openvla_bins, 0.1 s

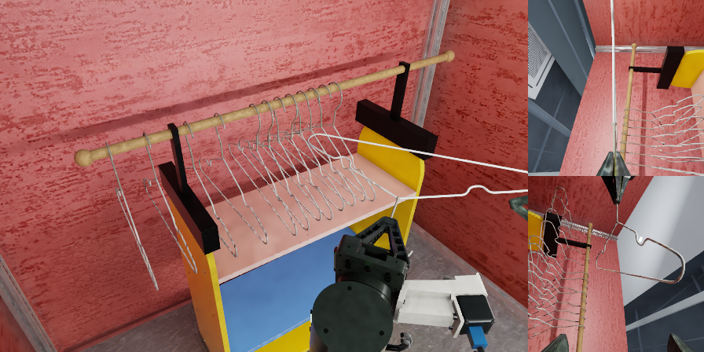R 377 23 540, -97 -16 -16, 23 -55 -81, 69. L 143 58 453, 45 -66 61, 12 72 69, 2. Camera 952, -3 -82 -57

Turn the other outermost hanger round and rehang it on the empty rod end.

128 128 128 128 128 128 191 128 128 128 130 124 132 0
